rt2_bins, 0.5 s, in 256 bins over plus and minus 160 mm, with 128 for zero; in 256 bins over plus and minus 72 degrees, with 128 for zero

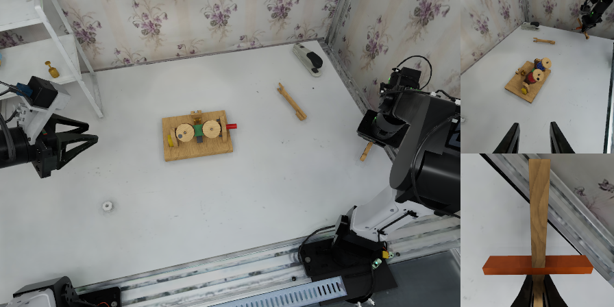R 260 -491 55, 26 -26 -93, -71 -71 0, 10. L 245 177 286, 43 -76 -48, -88 -46 -5, 33. Camera -115 -8 712, 52 -12 -84, -21 -98 0

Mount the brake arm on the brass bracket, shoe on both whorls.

0 160 185 156 129 116 167 255 123 31 159 123 121 85 169
